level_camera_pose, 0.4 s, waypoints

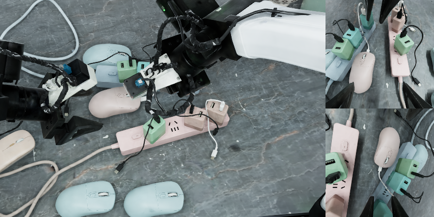R -3 615 416, -43 88 18, -45 -39 80, 25. L -138 635 366, 77 59 25, 30 2 -95, 77. Camera 724, 0 87 50, 100 0 0
R499654354457588518455461580025 L466659341577559525530502405077

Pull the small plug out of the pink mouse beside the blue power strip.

R496656357458589520457461581026 L467662352574565516521500402077
